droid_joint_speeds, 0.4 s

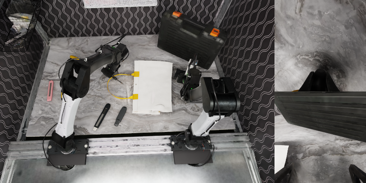R joints -2 96 23 48 5 12, 393 -329 65, 90 -10 -43, -18 -97 -16, 95. L joints -31 134 107 -62 -24 -85, 422 125 31, 22 34 -91, 81 -58 -2, 21. Camera -163 -41 885, 47 -1 -88, -3 -100 -1

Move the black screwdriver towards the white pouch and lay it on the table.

[0.00, 0.00, 0.00, 0.00, 0.00, 0.00, 0.00, 0.00, 0.01, -0.01, 0.02, 0.00, 0.00, 0.91]
